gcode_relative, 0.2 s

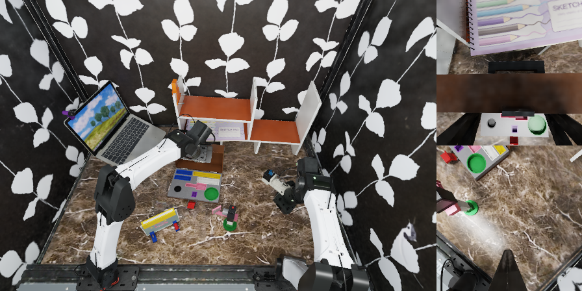R 226 -284 152, 29 29 -91, 71 -71 0, 0. L 438 22 148, 53 -4 -85, -12 -99 -3, 96. Camera -131 -64 882, 65 -1 -76, 0 -100 2

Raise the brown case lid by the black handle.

T2 G91 G1 X7.5 Y-1.2 Z-0.6 A0.0 B0.0 C0.0 S96.2
